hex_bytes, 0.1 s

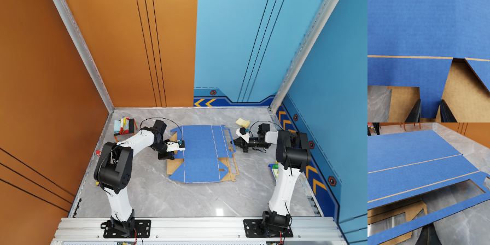R 279 848 570, -88 39 27, 30 1 95, 0. L -71 823 467, 46 89 2, 5 0 -100, 25. Camera 875, -1 76 65, 100 1 0

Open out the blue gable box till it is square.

8227E0847800800800FFF800800800800800800D6A
